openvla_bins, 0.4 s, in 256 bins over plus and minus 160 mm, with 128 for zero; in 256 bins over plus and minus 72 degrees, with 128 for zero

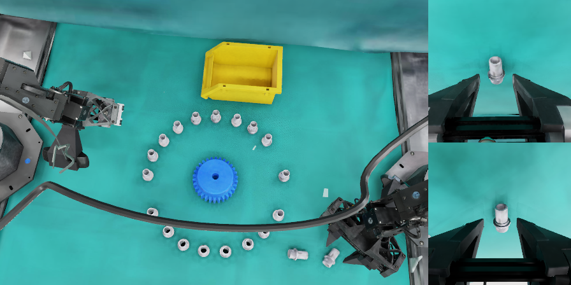R 248 214 740, -24 55 80, 71 66 -24, 38. L -259 -73 841, 7 -4 100, -98 -18 6, 38. Camera 801, 1 -36 -93

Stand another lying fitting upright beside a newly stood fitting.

127 132 140 129 129 128 136 129 133 141 128 128 128 137
